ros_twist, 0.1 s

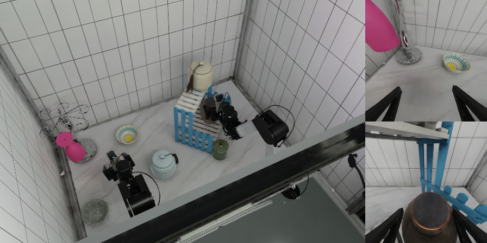R 482 -249 161, 99 -3 -17, -3 -100 0, 92. L 404 331 112, 93 14 -34, 19 -98 10, 93. Camera -384 341 1333, 56 -26 -79, -43 -90 0

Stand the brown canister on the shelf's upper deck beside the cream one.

right_twist: {linear: {x: 0.050, y: -0.003, z: -0.009}, angular: {x: 0.00, y: 0.00, z: 0.00}}
right_gripper: {position: 0.093}
left_twist: {linear: {x: 0.000, y: 0.000, z: 0.000}, angular: {x: 0.00, y: 0.00, z: 0.00}}
left_gripper: {position: 0.093}
